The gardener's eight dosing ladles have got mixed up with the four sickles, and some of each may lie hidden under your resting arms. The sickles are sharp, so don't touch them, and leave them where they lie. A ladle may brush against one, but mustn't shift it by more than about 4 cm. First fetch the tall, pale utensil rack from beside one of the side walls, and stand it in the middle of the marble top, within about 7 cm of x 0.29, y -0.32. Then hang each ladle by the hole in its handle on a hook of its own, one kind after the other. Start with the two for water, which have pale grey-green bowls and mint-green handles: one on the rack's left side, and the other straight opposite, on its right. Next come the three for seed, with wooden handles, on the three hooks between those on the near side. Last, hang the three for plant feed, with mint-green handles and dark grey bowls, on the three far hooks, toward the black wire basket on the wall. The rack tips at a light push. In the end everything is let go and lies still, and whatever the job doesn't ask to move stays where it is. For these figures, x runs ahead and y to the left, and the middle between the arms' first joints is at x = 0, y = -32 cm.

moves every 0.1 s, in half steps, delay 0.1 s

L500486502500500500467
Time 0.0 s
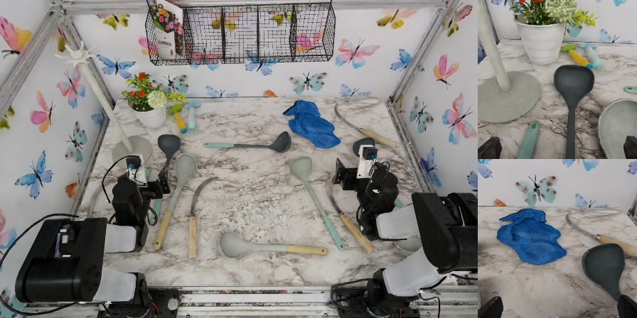C555 R584684375501524597600498500093 L428683369496527596600498505085

L499472504500500500467
L492438513504498501482
L485406524508496501500
L465392539512492502500
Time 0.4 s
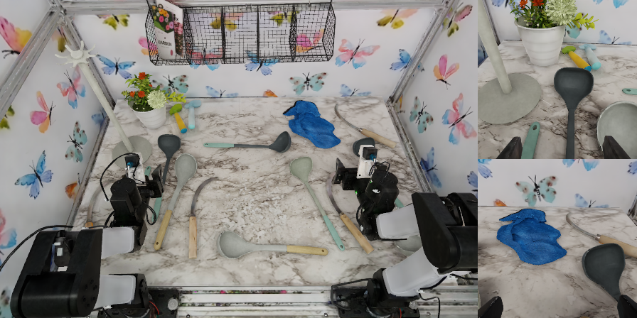C555 R584684375501524597600498500093 L428676370496524597600498505060

L448396547512488502500
L439402545509486505500
L445398540509488505500
L447390539509490505500
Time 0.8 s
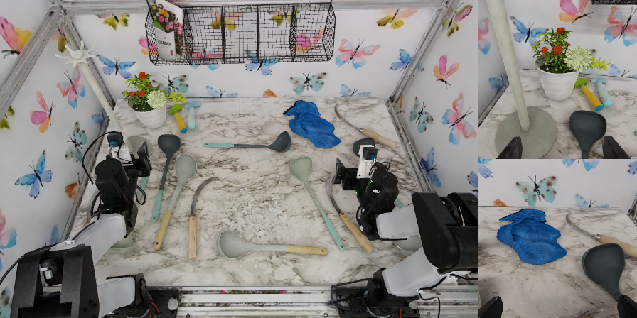C555 R584684375501524597600498500093 L418657378486515598599499514060

L447382538511490505500
L444376536513488506500
L444378534513488506500
L448396531509490505500
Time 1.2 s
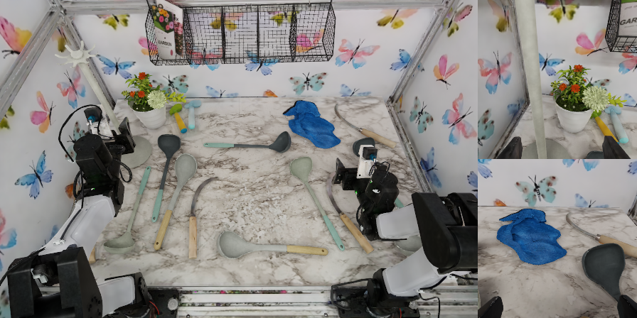C555 R584684375501524597600498500093 L409637384479506598598500521060

L449410529506490503500
L459428522505492503500
L468438518505494503500
L479462511
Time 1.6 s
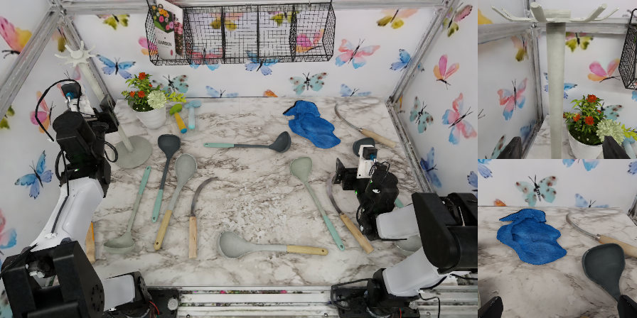C555 R584684375501524597600498500093 L403626388475502597597500525060

L487478506
L492488503
L494488503
L494484503
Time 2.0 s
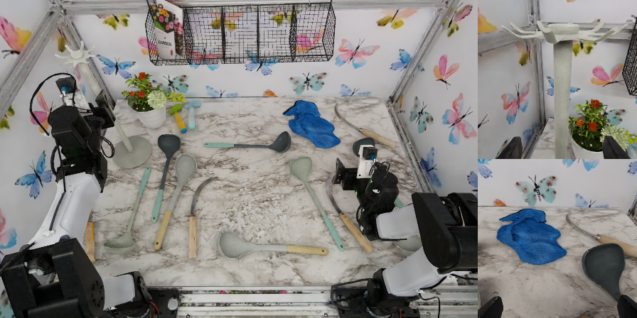C555 R584684375501524597600498500093 L402626388474503597597500526060

L494482501
L496484501
L498490500
L500496500
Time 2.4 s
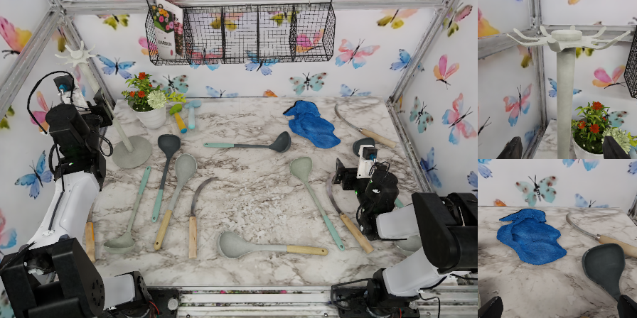C555 R584684375501524597600498500093 L402624389474502596596501526060

hold
hold
hold
hold
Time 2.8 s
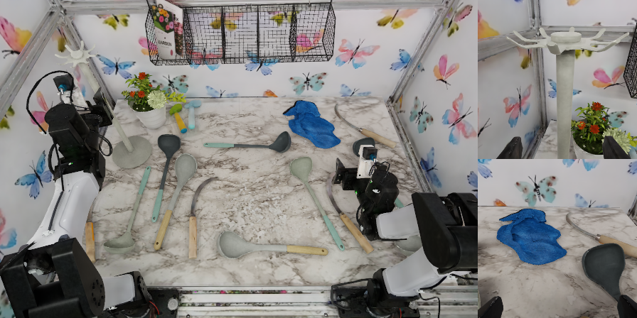C555 R584684375501524597600498500093 L402624389474501597597501526060

L502516502
L503532504
L503562508504502501500
L506588511506502501500
L505572509506502501500
L503552524506502501500
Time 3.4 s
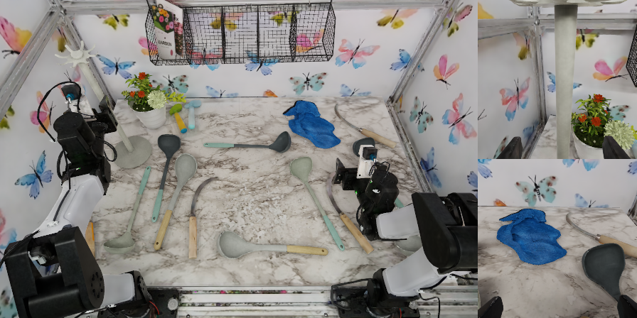C555 R584684375501524597600498500093 L401637391474504596597501526060

L502524532510502503500
L501526538508502501500
L504522528
L502500528506502501500
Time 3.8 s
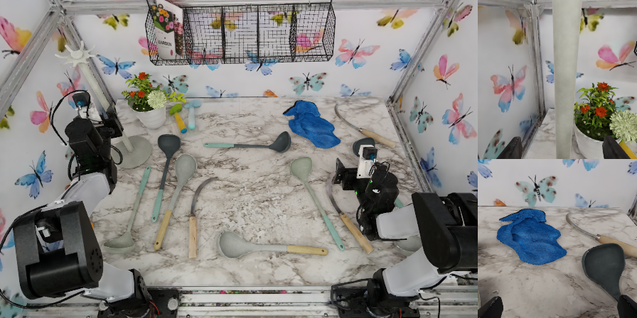C555 R584684375501524597600498500093 L400645396474506596597501526060

L502482528510502503500
L500480530510502503500
L504492528506502501500
L505496522
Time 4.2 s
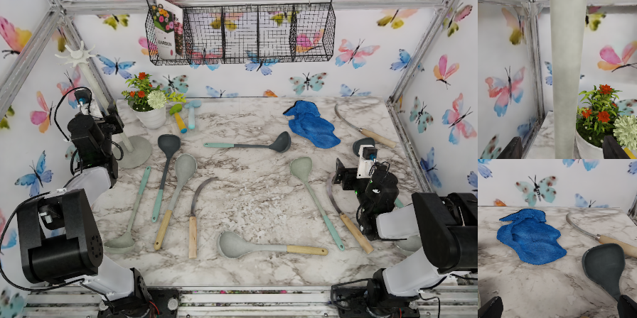C555 R584684375501524597600498500093 L399644400474504597597501526060

L505494520
L505492520
L505496520
L505496520
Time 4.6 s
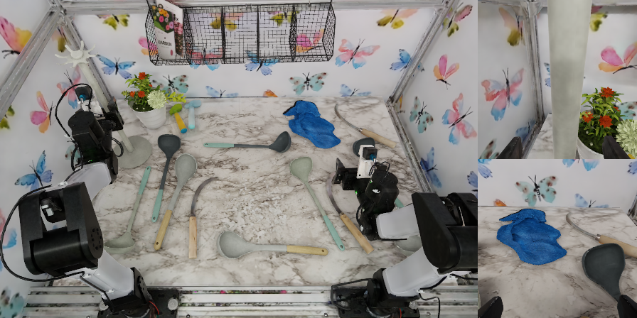C555 R584684375501524597600498500093 L398644403474503597597501526060

L506498513504500501491
L507496507504500501491
L506496503504500501495
L504494501
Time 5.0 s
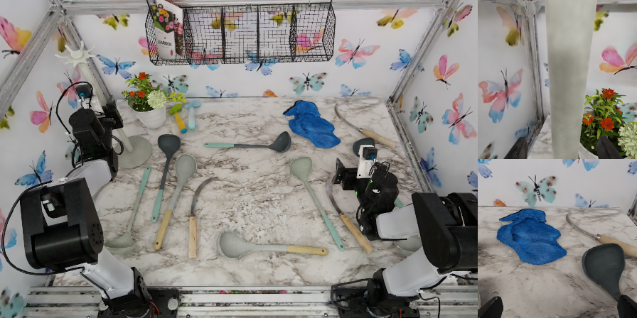C555 R584684375501524597600498500093 L398644404474503597597501526052

L506494501
L506494501
L504496501502500500491
L504500501502500500491
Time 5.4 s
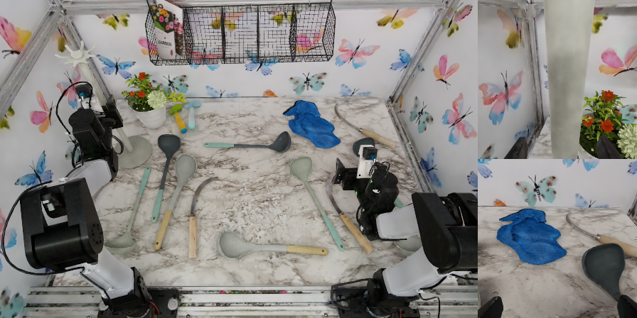C555 R584684375501524597600498500093 L398643404475502597597501525048

L504502501500500500495
hold
hold
L498502498
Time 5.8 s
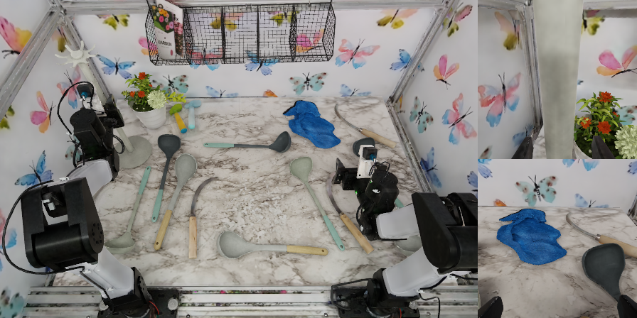C555 R584684375501524597600498500093 L399643404475501597597501525043

L498502498500500500491
L498502498500500500490
L498502498500500500494
L498504498
hold
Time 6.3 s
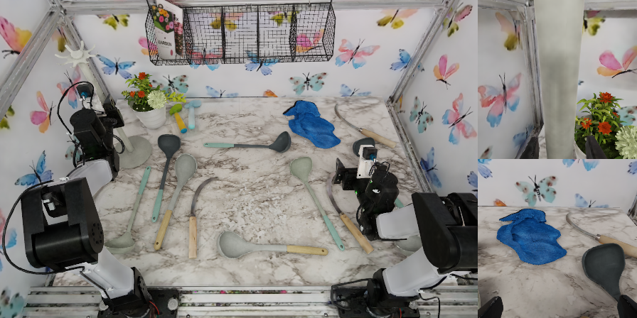C555 R584684375501524597600498500093 L399643404475501597597501525034

L500504500
L502504500498500498466
L502504500498500498466
L500504500498500498482
L498504498498500498481
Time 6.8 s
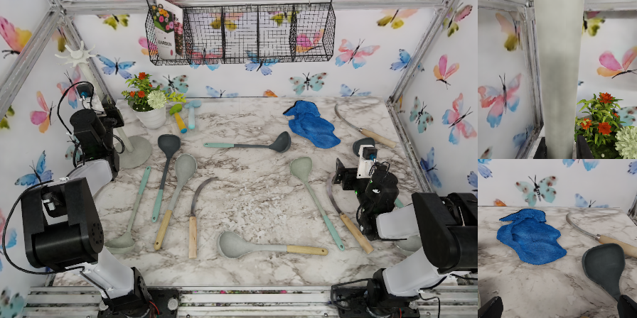C555 R584684375501524597600498500093 L399643404475501597597501525019

L500504500498500498481
L502504500
L502504500
L500504500
L500504500
L500504500
L500504500
L500504500
L500504500
L500504500
L500504500
L500504500
L500504500
L500504500
L500504500
L500504500
L500504500
hold
L500504500
L500504500
L500504498
hold
hold
L502504500
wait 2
L498482502
L499460508
L503424510
L511388507
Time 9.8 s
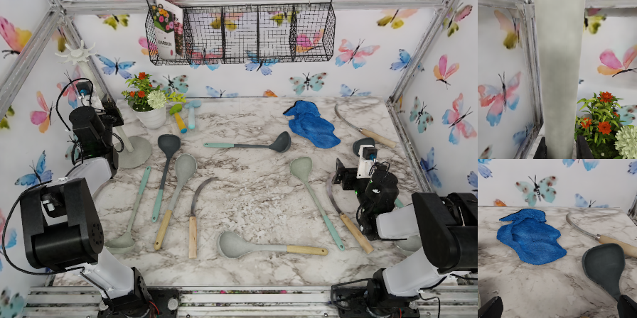C555 R584684375501524597600498500093 L398642406475508596597501525019

L529350490508502503490
L528356486517502506490
L541322476527502506490
L526332482536500509490
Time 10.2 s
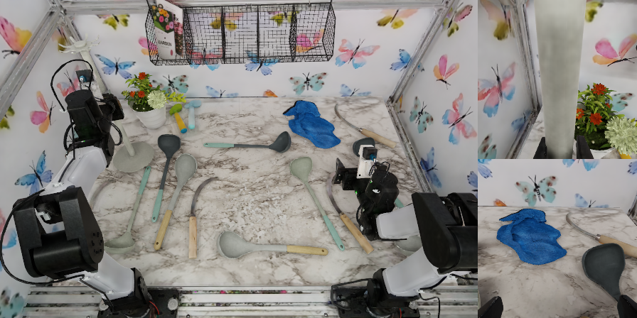C555 R584684375501524597600498500093 L404637405478520595597501523019

L513342488540498509490
L503356492542498509490
L533342475542500509490
L533342477543500508490
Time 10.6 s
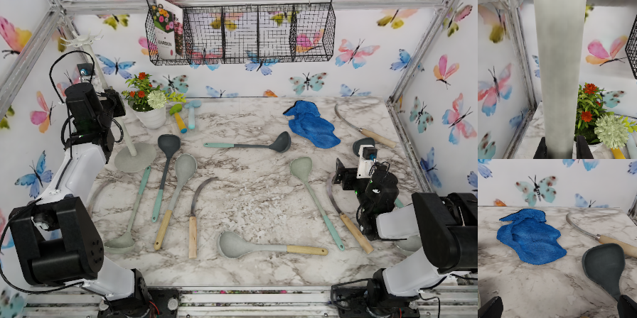C555 R584684375501524597600498500093 L407636403478524595598502522019

L528336480548500510490
L511338488550500509490
L497352494547498508490
L531334478545500508490
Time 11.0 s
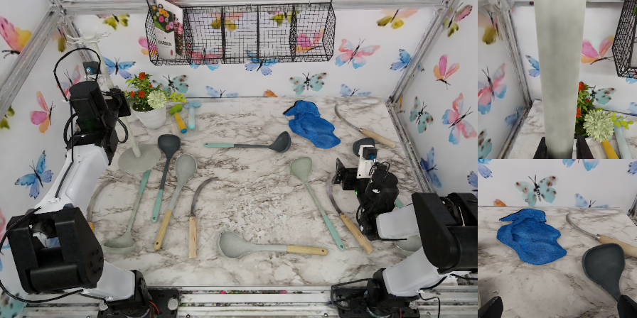C555 R584684375501524597600498500093 L411633402480523595598502520019

L531334478547500508490
L523342479547500508490
L539360479543504506490
L556384478537504505490
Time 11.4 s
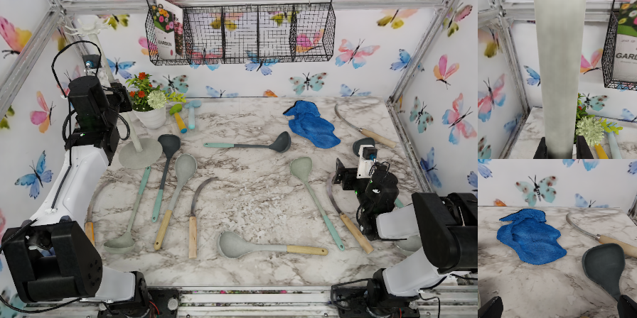C555 R584684375501524597600498500093 L415624399481517597598502519019

L575392474535506503490
L567394475535506503490
L562392483536506501490
L560396496534506499490
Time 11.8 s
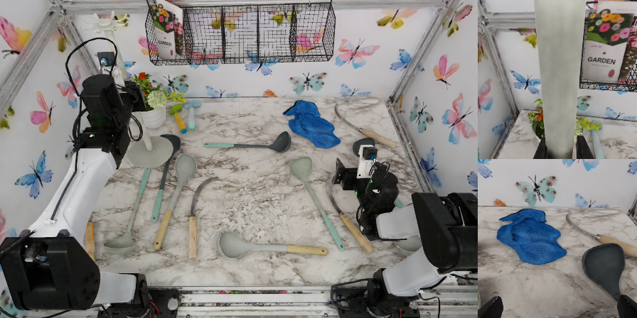C555 R584684375501524597600498500093 L428620396487516598599503513019

L571398504532508500490
L561398506532508500490
L564394512534510497490
L565402517532510496490
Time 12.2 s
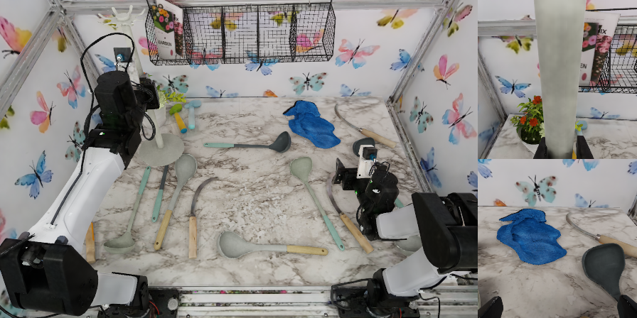C555 R584684375501524597600498500093 L439616396493515599600504506019

L576406524530510496490
L563412520530510496490
L565414503529512494490
L565416485529512494490
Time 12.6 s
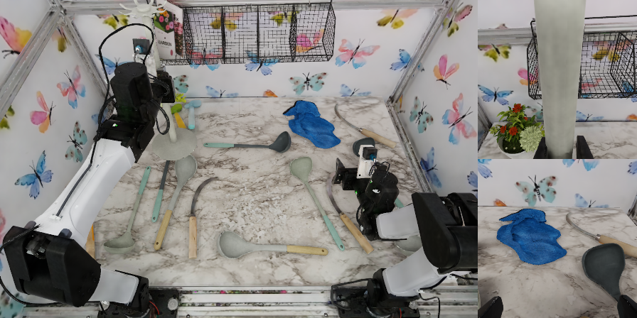C555 R584684375501524597600498500093 L450614398500515599600504499019

L575412476529514492490
L564408479531512492490
L558408466533512489490
L550406455535512489490
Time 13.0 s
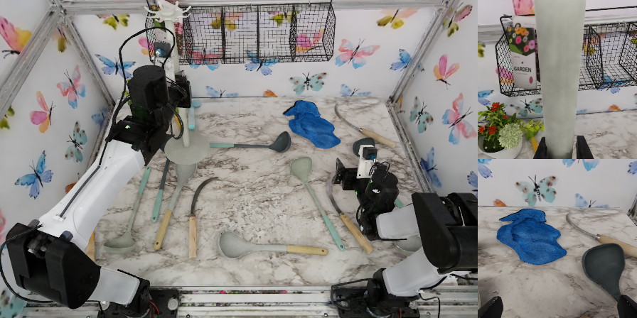C555 R584684375501524597600498500093 L462616395509518598599505490019

L555408442535512487490
L545412447533510488490
L548426449531512488490
L548438451529510488490
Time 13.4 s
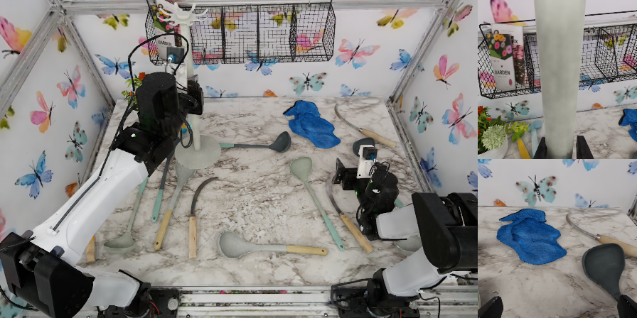C555 R584684375501524597600498500093 L472613386517515597598505482019

L557450446526512486490
L546440455528510486490
L549434457530510484490
L549432459532508482490
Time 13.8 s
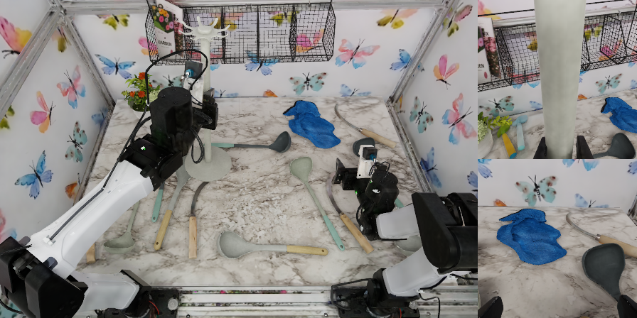C555 R584684375501524597600498500093 L482617379525518595596506474019

L559436456532508480490
L549432463532508480490
L550430465531508478490
L549430463531506476490
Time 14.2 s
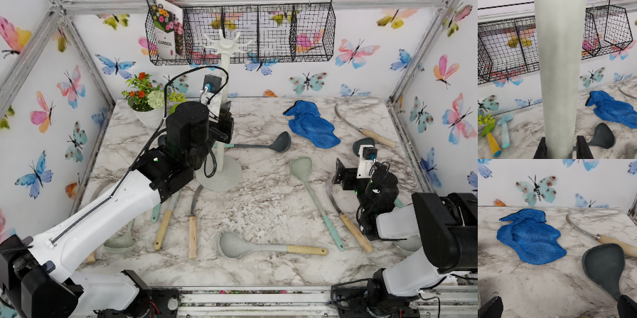C555 R584684375501524597600498500093 L492620372531518593594507467019

L559434458531508476490
L550434465529506476490
L546440466527506474490
L548446463525506474490
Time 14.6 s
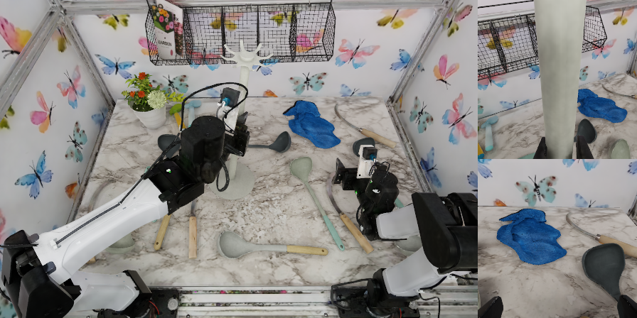C555 R584684375501524597600498500093 L501622366538516591592508461019

L555458458525508474490
L548454465523508475490
L541468472523506473490
L535482477521504473490
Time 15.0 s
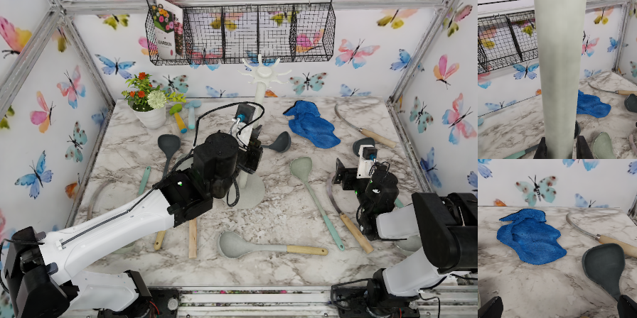C555 R584684375501524597600498500093 L509626358544514589589508455019

L532492480521504473490
L529504478519504475490
L524504481520502471490
L515480490520500471490
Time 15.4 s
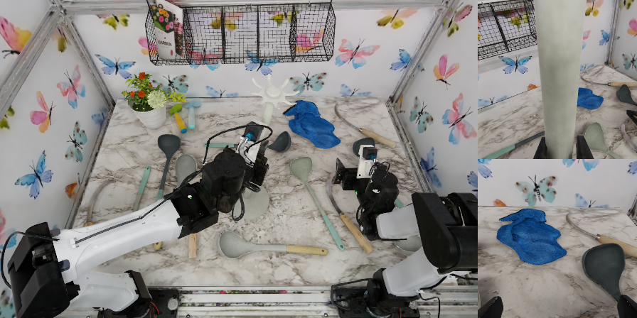C555 R584684375501524597600498500093 L512637354546516587587509452019

L509476493520498469490
L503468495522498469490
L503462495522498467490
L501470494518500471490
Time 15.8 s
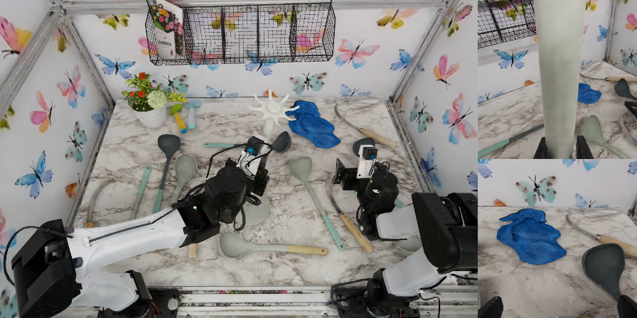C555 R584684375501524597600498500093 L512642353546512588588508453019

L503480494515500476490
L503482494513500478490
L503488494511500480490
L503492494512502482490
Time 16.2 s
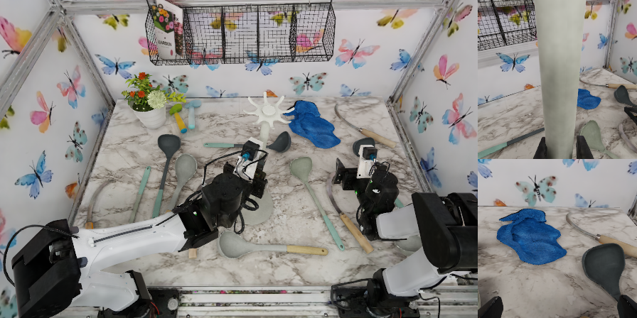C555 R584684375501524597600498500093 L511642352546508588588505453019

L503496494510502485490
L505500491508502487490
L504502487507502489490
L505504489507502491490
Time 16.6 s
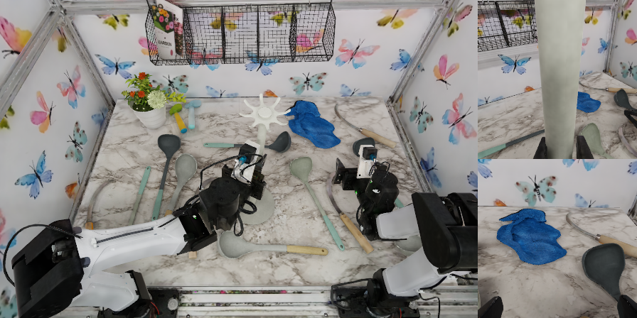C555 R584684375501524597600498500093 L510642351545505589589503455019

L505508491505504493490
L507508493505504493490
L509508495505504493490
L509508495503504495490
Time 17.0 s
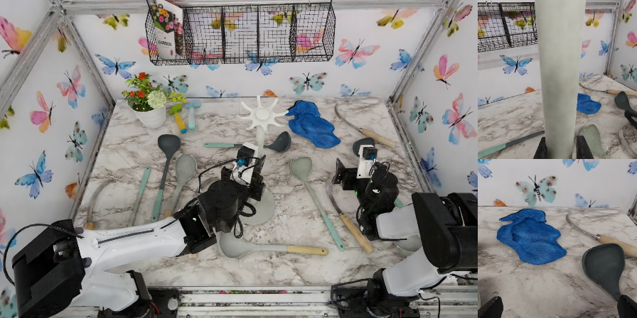C555 R584684375501524597600498500093 L510643351545503589589503455019

L509506495503504495490
L509506495503504495490
L509508495503504495490
L509506495504504497490
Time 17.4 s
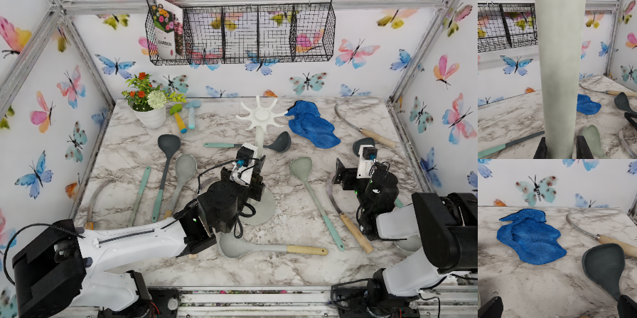C555 R584684375501524597600498500093 L510643351545502589589502455019

L509504495
L508504497
L506504497
L506504497
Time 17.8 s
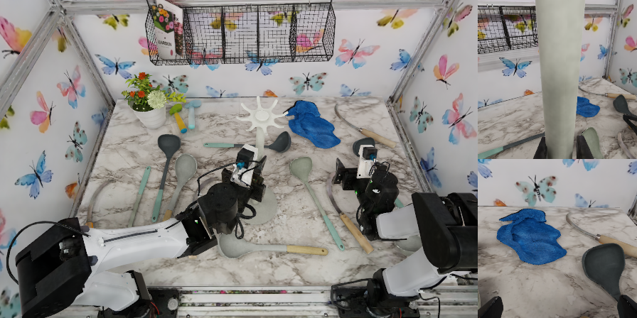C555 R584684375501524597600498500093 L510643351545501589589502455019

L504504497
L504504497
L504506497
L504504497
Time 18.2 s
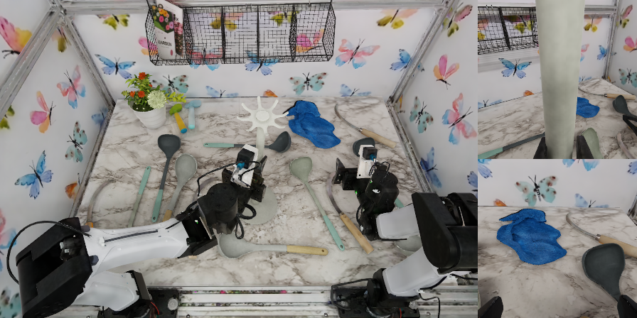C555 R584684375501524597600498500093 L511643351546500589589502454019

L502504498
L502504500
L502504500
L502504500
L502504500
L502504500
L500504500
L500504500
L500504500
L500504500
L500504500
L500504500
R500486500500500500460 L500504500498500500527
R498472502500500500460 L500504500498500500527
R495456493496498499461 L500502500498500500522
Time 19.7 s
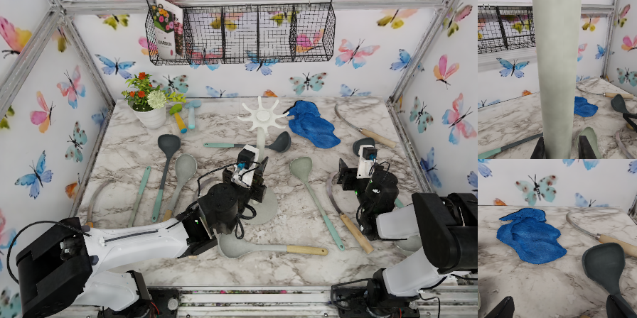C555 R584684374501525597600498500053 L512646350549504587587503451044

R490444487494496499482 L491482505503494495500
R480470460482492498490 L487470508507492491500
R467510438467488496500 L487470508507492491500
R468540442463488497500 L489470508507494491500
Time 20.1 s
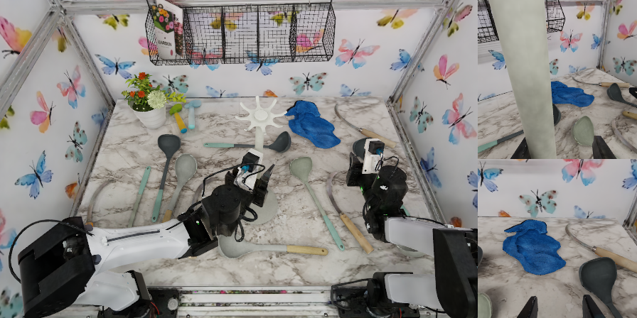C555 R582672370498525597600498503036 L513647350549506587587503451044

R468552430459486495500 L480470489507494491500
R471558419455486494500 L473474467505496493500
R475546433463488495500 L474480469503496495500
R474544427463486495500 L457496467496496501500
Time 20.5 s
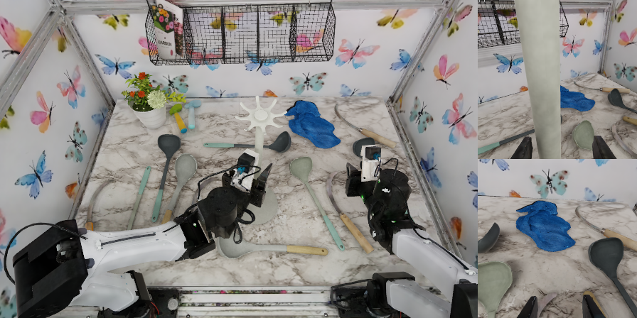C555 R578675361494538592600497508036 L510642346549501587587500451044

R473552419459486493500 L437514470487494508500
R474540431465486495500 L444526475485494512500
R474530425467484494500 L441536494476492515500
R475534421463484495500 L440556516468492520500
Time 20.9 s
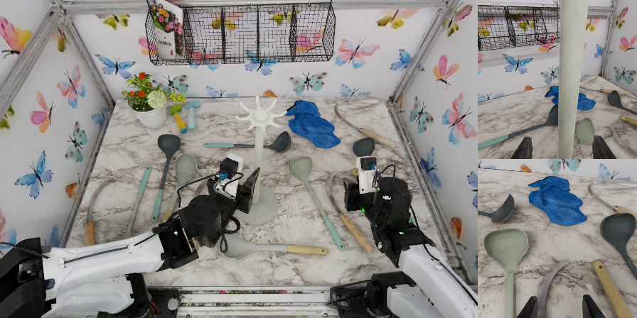C555 R575679352490549587599497513036 L502641342547503588588498453044

R475530423465484495500 L444564522465492523500
R476522414469484494500 L441558528462492519500
R477520408467484494500 L449552525462496517500
R481520408467486496500 L451544525464498515500
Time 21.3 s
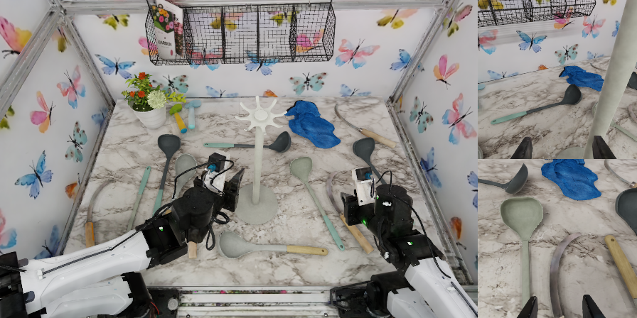C555 R571681340484560579598497522036 L492648347539521590592500460044

R486526409465486495500 L445546524460498516500
R490536411463488495500 L443548524456498516500
R493530430471492496500 L456540516461500513500
R495536462480496499500 L454544514459500514500
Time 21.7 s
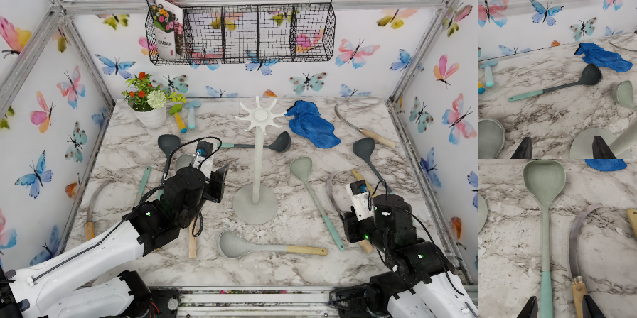C555 R568685329479571568595499530036 L481653353532538587594499466044

R495538493488500500500 L452552515454500514500
R494532503492502499500 L459546514461500513500
R496526503494500499500 L453544512459498514500
R496508503 L449548511455500514500
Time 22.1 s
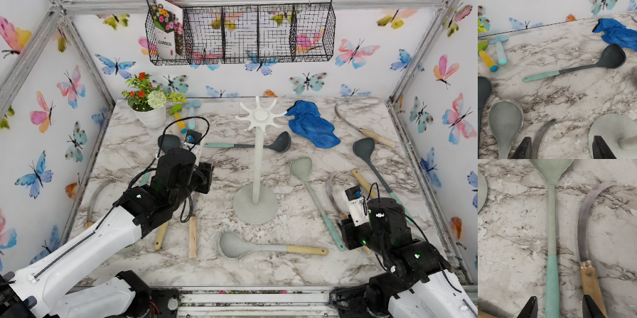C555 R568689327479575563595500531036 L474659357527555579595498469044

L455536510463498511500
L449538509461500513500
R500504500 L446542503457502514500
R502506500 L452532504463500511500
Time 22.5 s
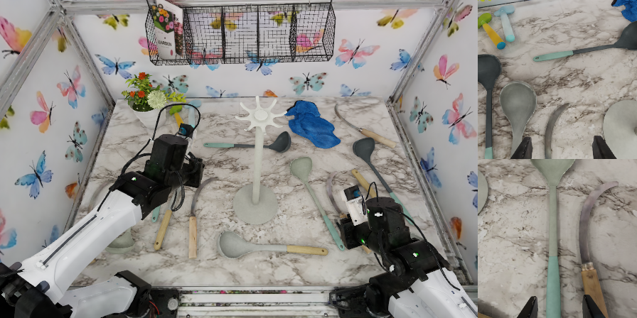C555 R567689328479574564595500531036 L465663361520569570597498474044

R502504498 L446536505461500511500
L443540500457502512500
L448534501463500509500
L443540500461500509500
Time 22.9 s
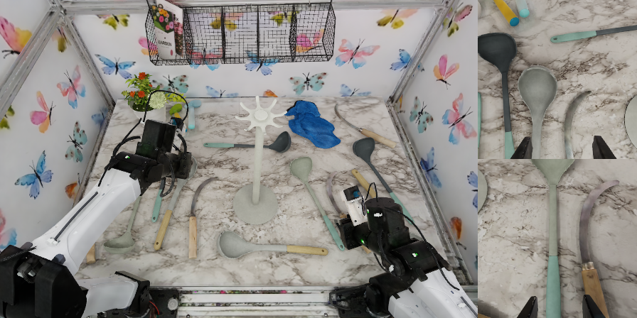C555 R567689328479574563595500531036 L455667365512581558598499480044

L441542496457502510500
L445536499461502509500
L441538500459500510500
L439542494457502508500
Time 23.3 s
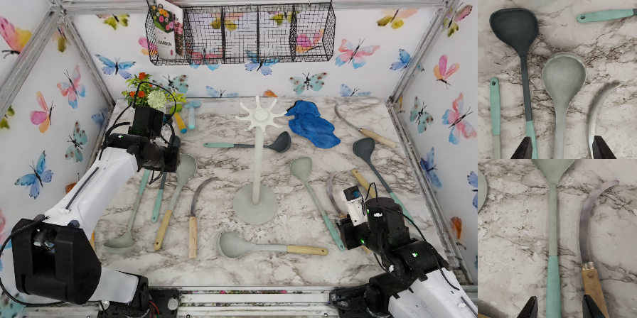C555 R567689328479574563595500531036 L446673368507589544599501483044

L443536496460502505500
L437538494458500506500
L434536493454500506500
L445528493458500506500
